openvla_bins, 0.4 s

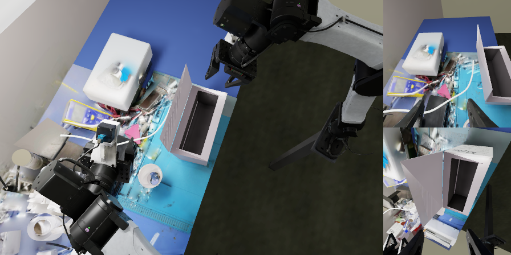R 67 -122 665, -44 40 80, 89 33 32, 55. L -170 30 615, 10 -66 75, 97 22 6, 56. Camera 867, 0 -30 -95

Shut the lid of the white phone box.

128 128 128 128 128 129 148 128 128 128 128 129 128 149
